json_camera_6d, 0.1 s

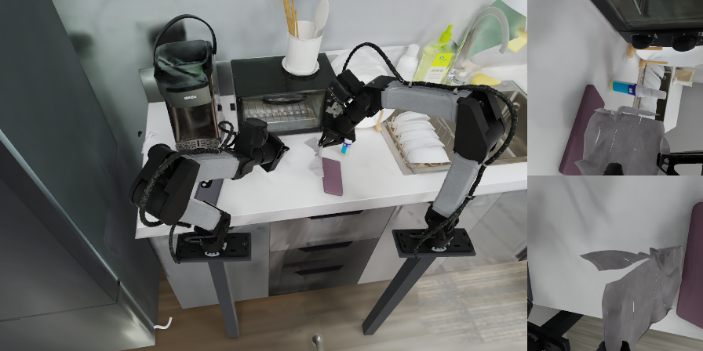R 177 -95 1049, -47 50 73, 88 33 34, 8. L 66 -80 1056, 64 -18 75, 39 -77 -51, 0. Camera 902, 0 -64 -77
{"right": {"position": [0.177, -0.095, 1.049], "rotation": [0.072, -0.804, 0.591, 0.882, 0.328, 0.339], "gripper": 0.008}, "left": {"position": [0.066, -0.080, 1.056], "rotation": [-0.664, -0.620, 0.419, 0.391, -0.765, -0.511], "gripper": 0.000}}

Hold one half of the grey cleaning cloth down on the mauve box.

{"right": {"position": [0.177, -0.095, 1.049], "rotation": [0.071, -0.803, 0.592, 0.882, 0.328, 0.338], "gripper": 0.004}, "left": {"position": [0.068, -0.079, 1.058], "rotation": [-0.585, -0.725, 0.364, 0.436, -0.660, -0.612], "gripper": 0.000}}
